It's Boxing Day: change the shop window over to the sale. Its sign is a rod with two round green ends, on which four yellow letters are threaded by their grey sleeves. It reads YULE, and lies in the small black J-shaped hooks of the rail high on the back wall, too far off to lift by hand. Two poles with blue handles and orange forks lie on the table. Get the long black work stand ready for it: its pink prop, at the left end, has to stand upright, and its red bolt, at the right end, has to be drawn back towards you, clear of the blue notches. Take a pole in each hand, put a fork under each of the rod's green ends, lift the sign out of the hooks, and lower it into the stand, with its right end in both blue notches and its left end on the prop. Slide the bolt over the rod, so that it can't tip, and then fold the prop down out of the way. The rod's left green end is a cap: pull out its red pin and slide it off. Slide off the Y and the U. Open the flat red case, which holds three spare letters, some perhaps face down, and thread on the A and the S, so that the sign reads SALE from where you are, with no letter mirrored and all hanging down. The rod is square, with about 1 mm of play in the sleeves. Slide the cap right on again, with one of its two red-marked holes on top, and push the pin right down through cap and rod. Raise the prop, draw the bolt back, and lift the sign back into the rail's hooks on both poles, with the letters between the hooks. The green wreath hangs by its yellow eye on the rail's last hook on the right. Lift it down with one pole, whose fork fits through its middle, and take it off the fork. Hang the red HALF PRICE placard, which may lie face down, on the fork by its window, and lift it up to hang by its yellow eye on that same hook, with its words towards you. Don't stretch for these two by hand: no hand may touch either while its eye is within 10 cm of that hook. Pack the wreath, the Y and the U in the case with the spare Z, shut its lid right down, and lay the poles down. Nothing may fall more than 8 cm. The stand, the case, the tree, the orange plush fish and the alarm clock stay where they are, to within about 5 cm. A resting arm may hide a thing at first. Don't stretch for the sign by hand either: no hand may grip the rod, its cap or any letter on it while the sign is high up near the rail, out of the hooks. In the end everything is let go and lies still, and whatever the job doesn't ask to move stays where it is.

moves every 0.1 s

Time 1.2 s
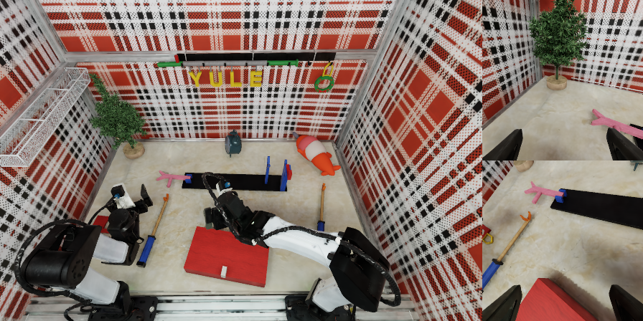C550 R479686350450563560586528542088 L398684372471506596596496529087

R515503500500503499460 L502503503497503497460
R530506500500506497460 L504506505494505494460
R532505500500507498475 L504506506494505493476
R538500503501509498500 L505506509493506492500
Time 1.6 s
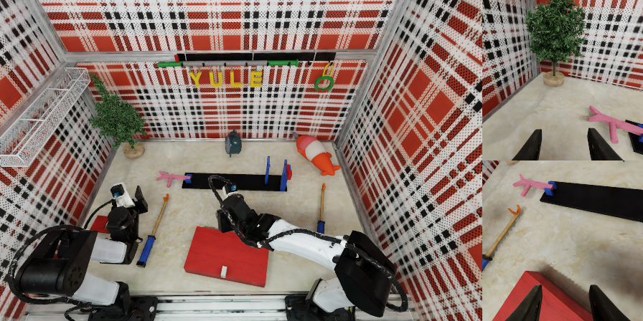C550 R485689349454566560588527538046 L399685373475511596596494526046

R540499503502510498500 L507510510491508491500
R545502502501511496500 L508511511489509490500
R548504502501511496500 L509511511489510489500
R549505502501511495500 L510513510488510488500
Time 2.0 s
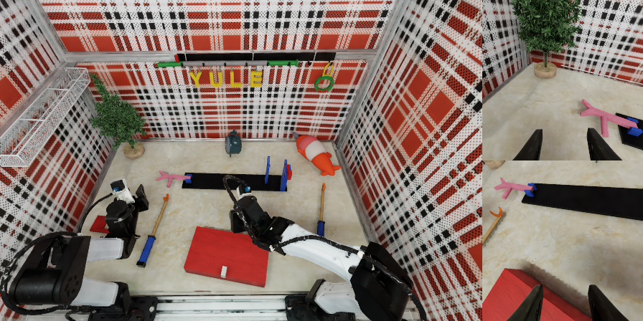C550 R496690349460566563592525532045 L401687375482519596597489521046

R549506501501511495500 L510514509488510488500
R548506500501511495500 L511514508488510488500
R549506500501510494500 L511512509489510488500
R548507500501510494500 L511509509490510488500
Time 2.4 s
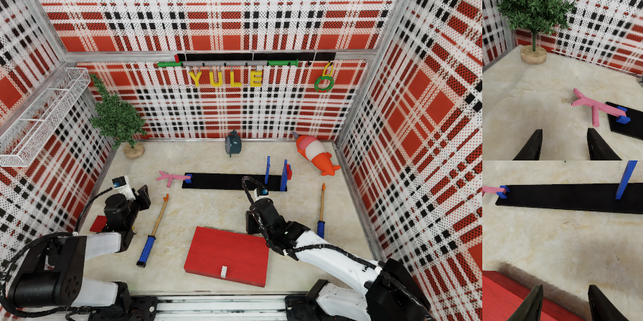C550 R512693349471568568596522520045 L403691379494533594597479513046

R548507500501510493500 L511509509489510488500
R548508499501509493500 L511511509489510488500
R547507499501509493500 L511513508488510488500
R548507498500509493500 L511515507488510488500
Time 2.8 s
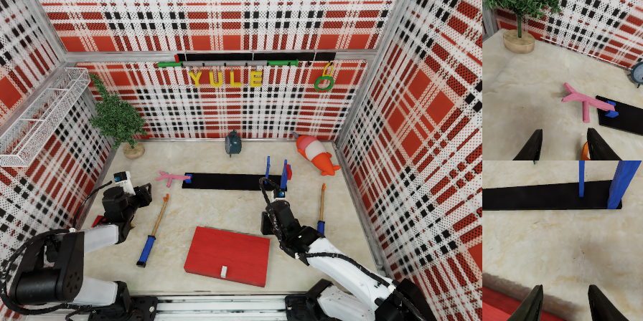C550 R526695349481569570598517509045 L406693382506541591595470507046

R547507498500508493500 L511514507487510488500
R545508497500507493500 L511512507488510488500
R544510496499506494500 L511511507488510488500
R543510495499506494500 L511512506488511488500
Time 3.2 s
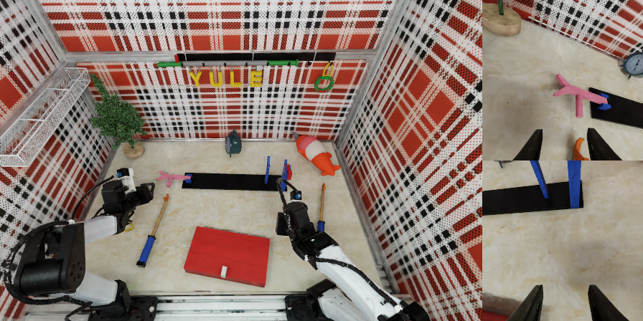C550 R542697349493569572599512497045 L408696384519549585592461502046

R541509496499505494500 L511512506488510488500
R540509496499505494500 L511512506488510488500
R540508496499505494500 L512511506488510487500
R539508497499504495500 L511510505489510488500
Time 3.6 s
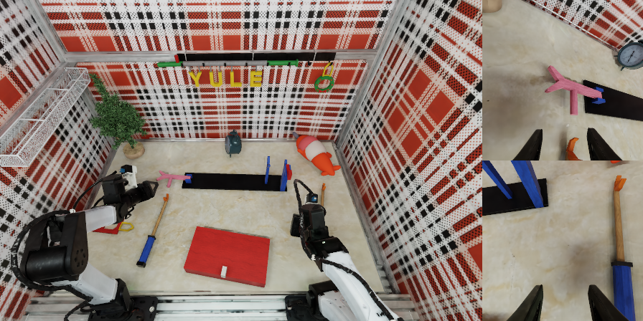C550 R556701348505570571599507486045 L411700387531555577588452499046

R538507498500504495500 L510510504489510488500
R534505499501503495500 L510509503490509488500
R528503501502501496500 L509508503490508489500
R522500503503500496500 L508506502492508491500
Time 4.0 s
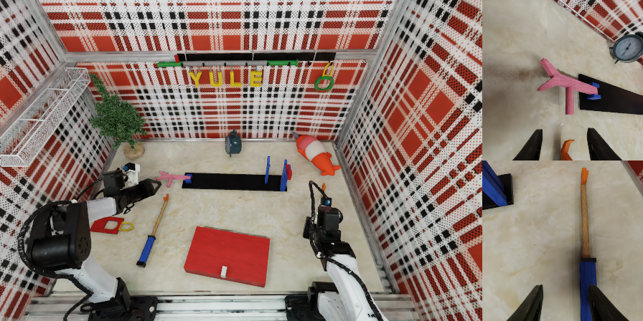C550 R568704346513572568598503478045 L413702389541558570583445497046

R514498504503499497500 L506504501494506493500
R511498504503499497500 L505503500495505494500
R511498504502499498500 L504503500495505495500
R512499503 L503503501496504495500
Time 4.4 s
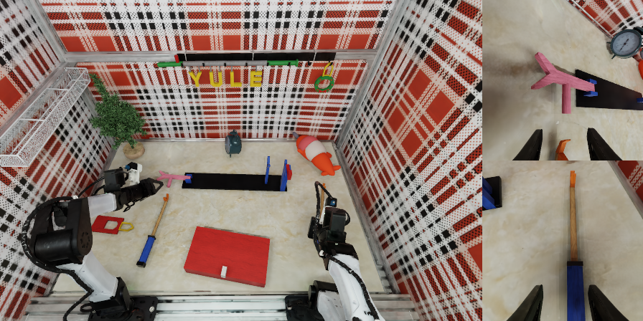C550 R573704346516571568597501476045 L415704390548559565580439497046

R510499503502500498500 L502502502497504496500
R508498504503499498500 L501502501497504496500
R508499504503500498500 L501502501497504496500
R509499503 L501501502497504497500
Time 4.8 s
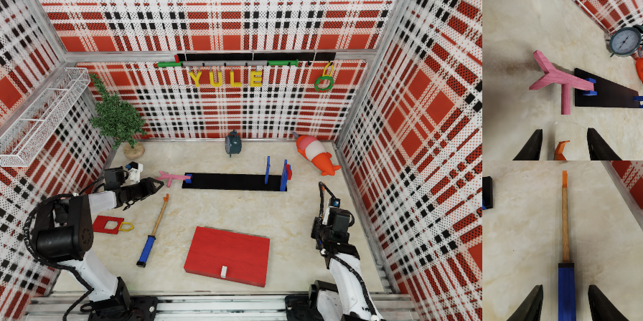C550 R576705346517571568597500475045 L415705390550560562578437497046

R507498503 L501501501498503497500
R504497504 L501500500499503498500
R502497503 L501500500499503498500
R501498503
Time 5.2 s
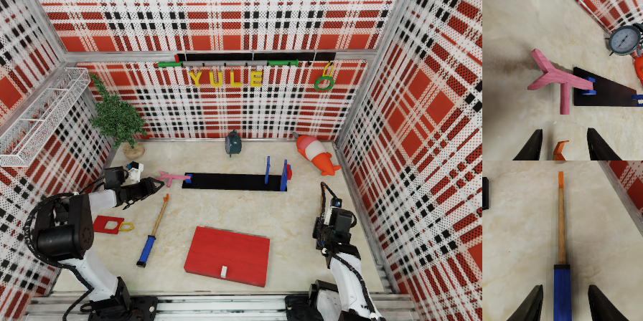C550 R577705347518571568597500474045 L415705391552560561577436497046

R501498503
R501498503
R501498503
R500498502
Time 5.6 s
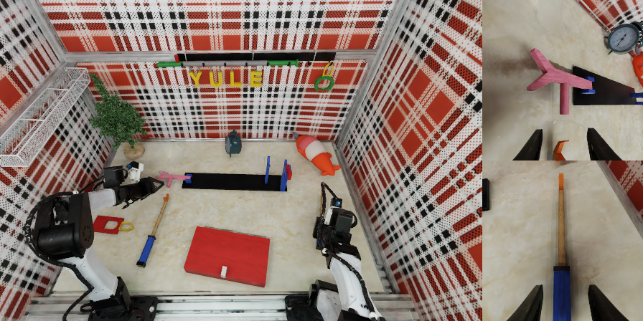C550 R577705347518570569597500475045 L415705391554560560576435496046

R500498501
hold
hold
hold
L506506507
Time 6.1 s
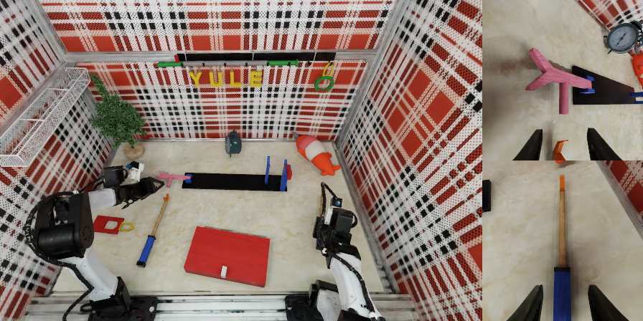C550 R577705347518570570597500475045 L416705391554560559576435496046

L512512512
L512511512
L513510514
L512506516
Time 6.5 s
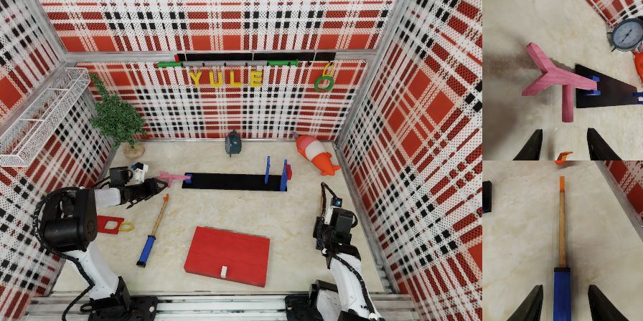C550 R577704347518569570597500475045 L418709393556560558575434496046

L511506518503498502500
L509505514502498501500
L507504512
L506503511
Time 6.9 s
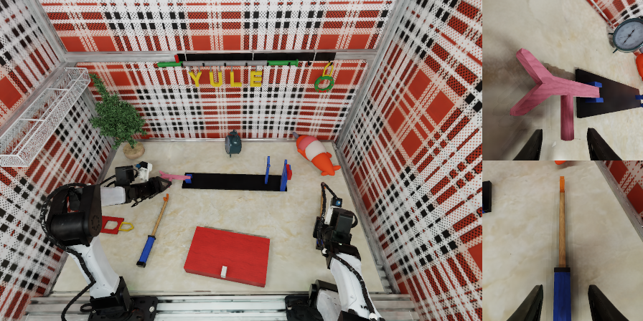C550 R577704347518569570597500475045 L421712396556560558575434495046

L506503511
L507504510
L507504510
L507504510
